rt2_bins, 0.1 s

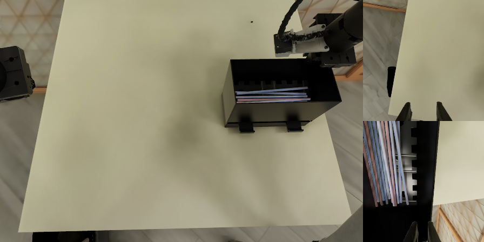R 429 -261 198, 25 5 -97, 97 2 25, 13. L 326 289 289, 40 6 -92, 18 -98 1, 30. Camera 101 44 654, 38 -4 -92, -5 -100 2

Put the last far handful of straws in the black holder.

0 128 128 133 128 128 129 216 128 128 128 128 128 128 171
